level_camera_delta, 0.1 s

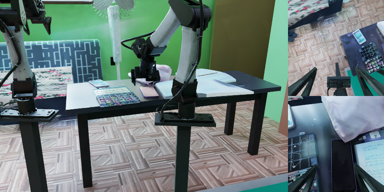R 2 336 1202, -7 77 64, 99 -1 12, 88. L -486 97 1215, 5 89 45, 100 -3 -6, 92. Camera 393, 0 32 95, 100 0 0

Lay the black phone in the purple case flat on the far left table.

R503506501500502501501 L500500500
